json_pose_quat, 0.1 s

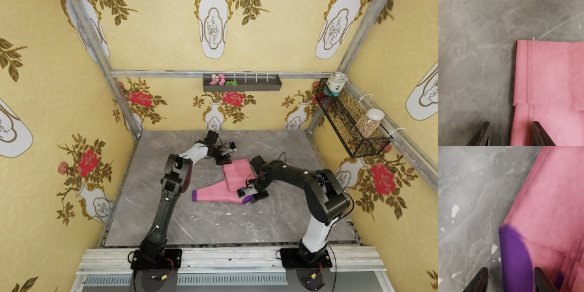R 258 -110 22, -13 32 -94, 93 37 0, 44. L 496 -13 21, 12 -71 -69, -98 -18 1, 40. Camera -122 50 877, 64 0 -77, -1 -100 0
{"right": {"position": [0.258, -0.110, 0.022], "rotation": [0.148, -0.552, -0.815, -0.097], "gripper": 0.044}, "left": {"position": [0.496, -0.013, 0.021], "rotation": [0.256, 0.708, -0.586, 0.299], "gripper": 0.040}}

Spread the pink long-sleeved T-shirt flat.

{"right": {"position": [0.256, -0.113, 0.017], "rotation": [0.145, -0.557, -0.813, -0.092], "gripper": 0.042}, "left": {"position": [0.493, -0.008, 0.012], "rotation": [0.245, 0.719, -0.586, 0.283], "gripper": 0.039}}
